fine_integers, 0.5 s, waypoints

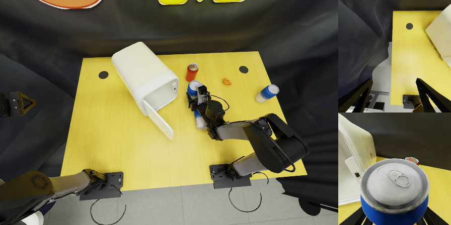R 395 -160 102, 94 29 -20, 30 -95 6, 66. L 272 474 311, 48 2 -87, 2 -100 -2, 92. Camera 58 7 717, 35 -5 -94, -7 -100 3
39525,-16031,10163,-22908,-4098,-18769,6612,27184,47397,31074,-30227,-165,-7799,9200

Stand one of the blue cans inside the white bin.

32232,-3576,10715,-21116,-6544,-16796,5022,27176,47380,31090,-30230,-157,-7808,9200
